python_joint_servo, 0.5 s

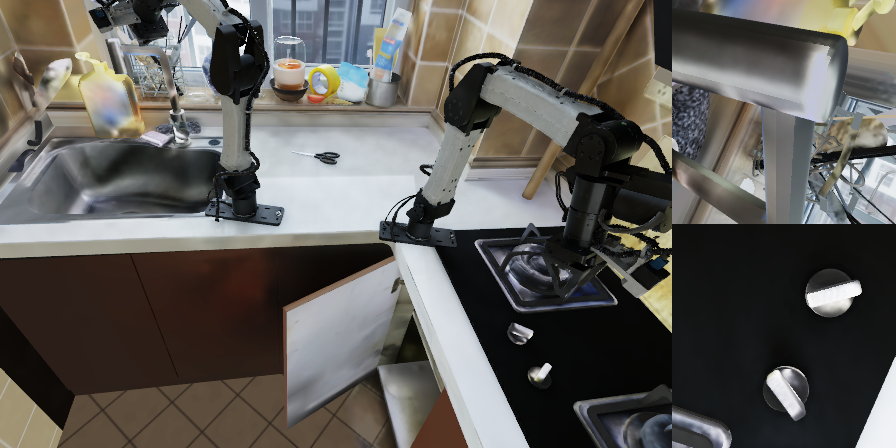R joints -145 95 92 -71 0 -1, -296 -434 197, -25 -17 -95, -58 82 1, 49. L joints 57 81 106 -67 0 -87, 195 528 366, 40 61 -68, 42 54 73, 48. Camera -760 -41 663, 76 3 -65, 11 -99 8
right.servo_j([-2.535, 1.650, 1.613, -1.231, 0.006, -0.010])
right.gripper.move(0.049)
left.servo_j([0.997, 1.421, 1.846, -1.173, 0.003, -1.511])
left.gripper.move(0.048)

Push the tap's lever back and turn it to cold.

right.servo_j([-2.568, 1.688, 1.630, -1.244, -0.011, -0.007])
right.gripper.move(0.050)
left.gripper.move(0.047)
